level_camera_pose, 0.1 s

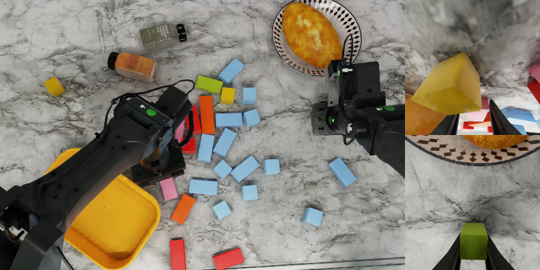R 272 726 233, 0 93 36, 100 -2 5, 29. L -83 735 98, 7 97 -23, 95 1 31, 42. Camera 749, 0 97 25, 100 0 0
R568682308500593536600498505029 L479684275507597477595501531042

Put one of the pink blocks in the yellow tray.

R567680310498592539600500506000 L479685274506597475596502530037
